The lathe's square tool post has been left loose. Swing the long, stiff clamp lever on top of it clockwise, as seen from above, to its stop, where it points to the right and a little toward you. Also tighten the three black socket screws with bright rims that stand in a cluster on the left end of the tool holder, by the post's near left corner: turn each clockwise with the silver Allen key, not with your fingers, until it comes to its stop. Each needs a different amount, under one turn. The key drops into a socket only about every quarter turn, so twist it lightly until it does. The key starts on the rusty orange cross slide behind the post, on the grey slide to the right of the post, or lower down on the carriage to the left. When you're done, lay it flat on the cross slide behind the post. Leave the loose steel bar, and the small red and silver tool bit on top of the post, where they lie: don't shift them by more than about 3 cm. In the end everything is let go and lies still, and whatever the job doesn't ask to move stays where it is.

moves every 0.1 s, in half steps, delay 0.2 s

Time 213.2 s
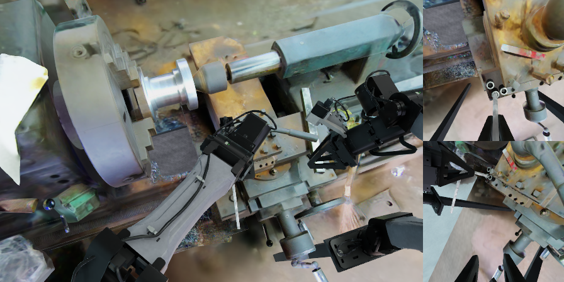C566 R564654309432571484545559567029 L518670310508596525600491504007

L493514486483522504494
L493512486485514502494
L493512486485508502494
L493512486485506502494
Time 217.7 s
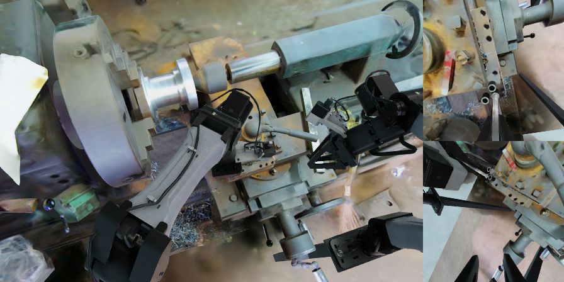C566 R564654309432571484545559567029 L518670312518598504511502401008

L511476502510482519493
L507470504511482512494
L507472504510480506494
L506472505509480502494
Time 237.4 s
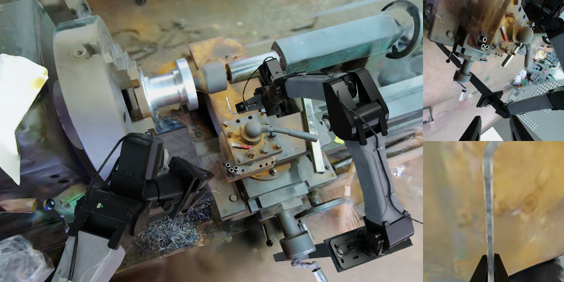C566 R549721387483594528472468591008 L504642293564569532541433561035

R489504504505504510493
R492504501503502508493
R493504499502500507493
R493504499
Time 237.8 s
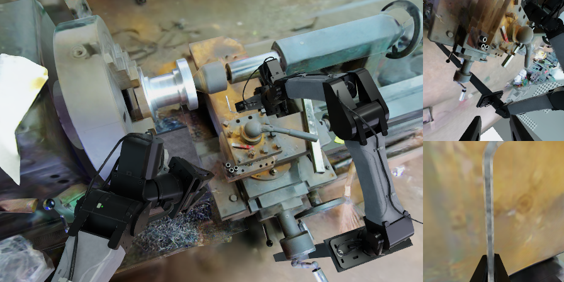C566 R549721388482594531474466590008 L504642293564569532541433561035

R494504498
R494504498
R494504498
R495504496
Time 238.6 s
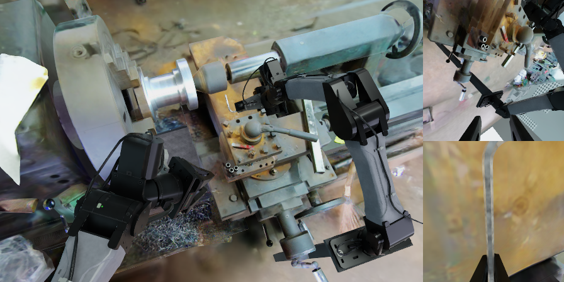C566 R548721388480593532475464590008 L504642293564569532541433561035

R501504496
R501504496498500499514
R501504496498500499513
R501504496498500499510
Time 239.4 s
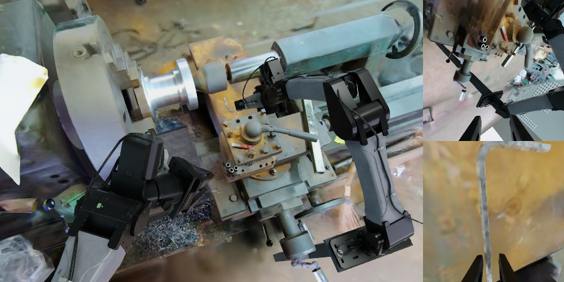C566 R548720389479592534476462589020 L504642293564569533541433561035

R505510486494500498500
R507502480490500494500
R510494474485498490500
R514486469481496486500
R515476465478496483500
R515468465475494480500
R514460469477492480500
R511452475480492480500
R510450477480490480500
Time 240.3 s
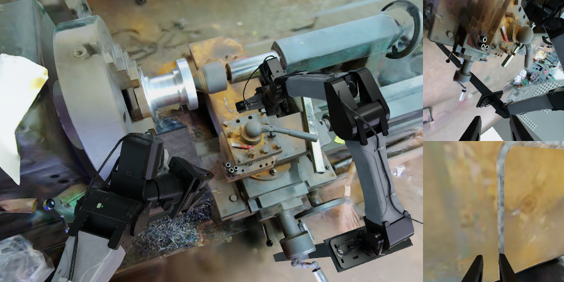C566 R549719385483596523474473593020 L504642293564569533541433561035

R510446474480490480500
R511446472480488480500
R513450467479486479500
R514450462477486480500
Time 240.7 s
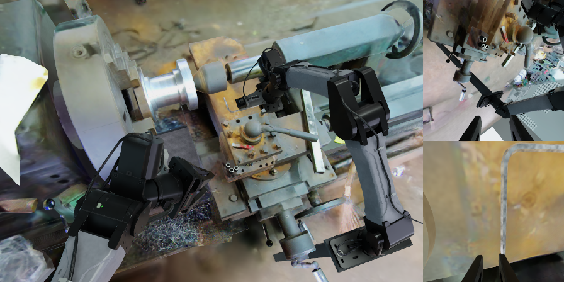C566 R550715384486598516473481594020 L504642293564569533541433561035

R514448462477486480500
R516448458476486482500
R517446456476484485500
R517444454478484486500
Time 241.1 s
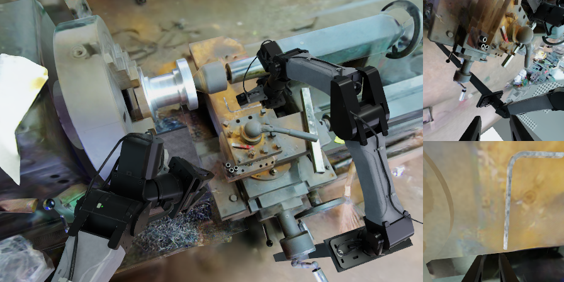C566 R551707381490599507470490595020 L504642293564569533541433561035

R514440454479484490500
R513432458484484494500
R510418464489484498500
R509402468494486500500
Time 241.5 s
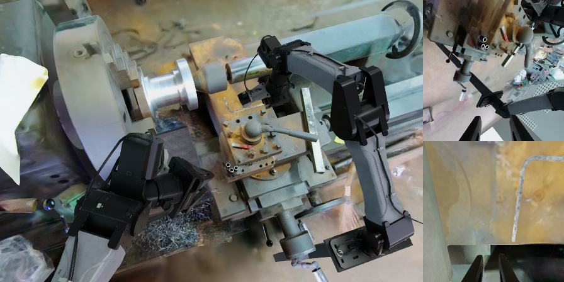C566 R552703376493600498466500594020 L504642293564569533541433561035

R507382477502486504500
R506364481506488508500
R507358480509488511500
R510368474508488509500
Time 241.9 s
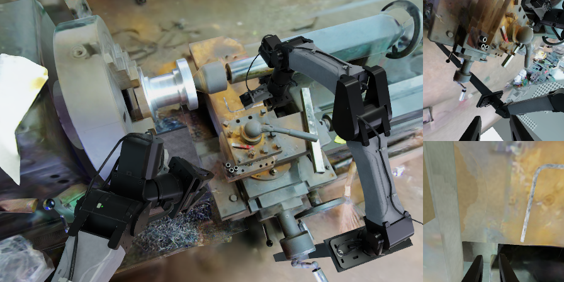C566 R552696374491599495463501593020 L504642293564569533541433561035

R514380469506490508500
R515386468506490508500
R518386468508492509500
R518382470509494511500
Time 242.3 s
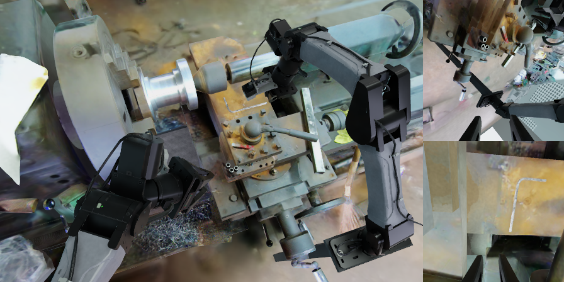C566 R550682372484599499461494592020 L504642293564569533541433561035

R518380473512494511500
R517382472514494512500
R517408475509494508500
R517432478506494502500
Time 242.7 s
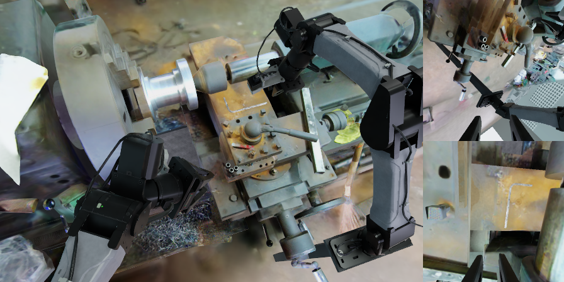C566 R551672371478597504462488592020 L504642293564569533541433561035

R516452482503494500500
R516462482503494497500
R517462483503494497500
R517462483503494497500
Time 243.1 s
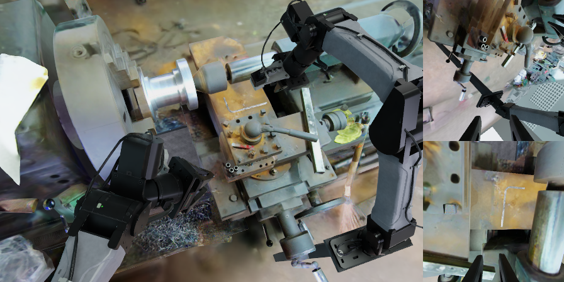C566 R551666370474596506462484591020 L504642293564569533541433561035

R516462488
R512468492
R507482495
R502494501
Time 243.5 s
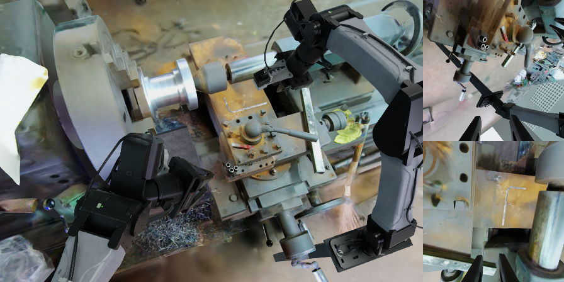C566 R552662368474596506460484590020 L504642293564569533541433561035

R500500506
R499498507
R499498507
R499498507
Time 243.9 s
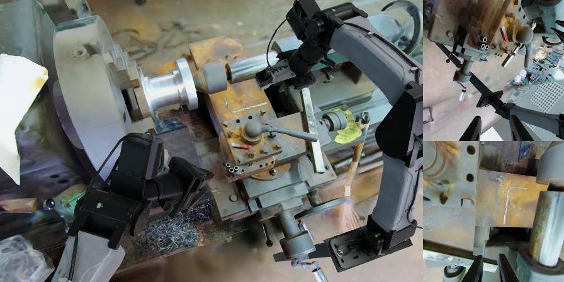C566 R553662367475597505459485590020 L504642293564569533541433561035

R499500507
R500502506
R500502506
R500504503
R500504503
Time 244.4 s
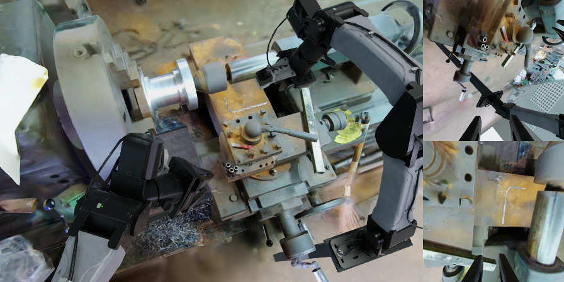C566 R553661367474597506459484590020 L504642293564569533541433561035

R499506502
R499506502
R499504502
R499504502
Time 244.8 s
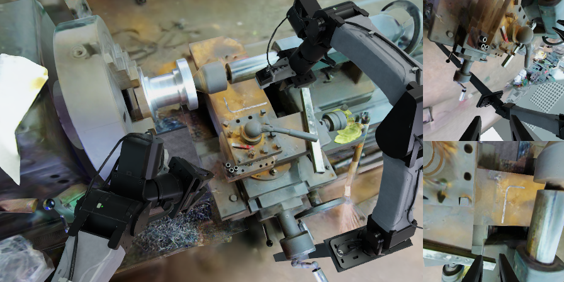C566 R553661367475597506459484590020 L504642293564569533541433561035

R499504502
R499504502
R499504502
R499504502
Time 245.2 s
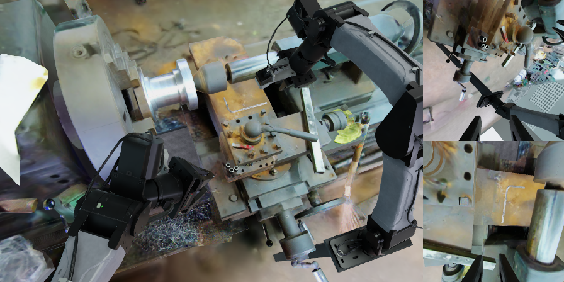C566 R553661367475597506459484590020 L504642293564569533541433561035

R499504502
R499504502
R499504502
R500504503
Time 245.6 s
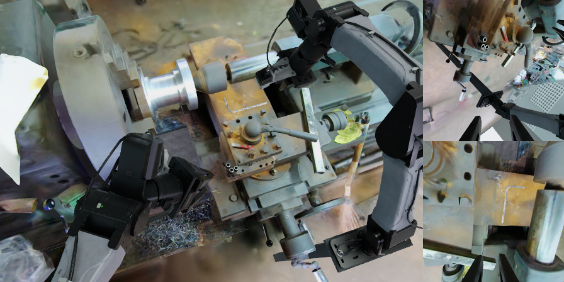C566 R553661367475597506459484590020 L504642293564569533541433561035

done
